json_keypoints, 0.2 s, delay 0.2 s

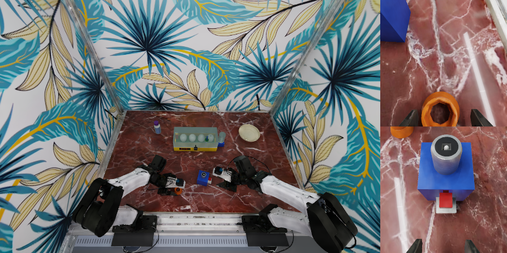R 187 -108 55, 17 64 -75, 96 -27 -1, 43. L 152 116 32, -11 -65 -75, -98 18 -1, 53. Camera -106 55 889, 62 -1 -78, 0 -100 1
{"right": {"points": [166.6, -184.9, 145.4, 156.8, -99.8, 55.7, 217.6, -116.6, 55.3]}, "left": {"points": [165.5, 194.9, 122.2, 116.2, 123.0, 32.0, 187.8, 109.9, 32.7]}}

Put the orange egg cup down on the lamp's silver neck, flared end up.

{"right": {"points": [166.2, -184.8, 145.7, 156.3, -99.7, 55.9, 217.5, -116.8, 55.5]}, "left": {"points": [166.9, 191.1, 119.2, 118.7, 118.6, 29.1, 189.3, 106.1, 30.0]}}
